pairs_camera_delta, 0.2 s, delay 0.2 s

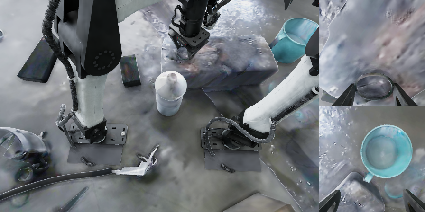R 437 -284 462, 29 15 94, 77 55 -33, 94. L 86 -184 510, 3 32 95, 65 71 -26, 56. Camera 547, -1 -33 -94

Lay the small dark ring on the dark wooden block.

R: rotation rx=-0.1 ry=+0.0 rz=+0.0 grip=+1 | L: position x=+4 y=-7 z=+2 rotation rx=+2.7 ry=+2.2 rz=-0.8 grip=+38
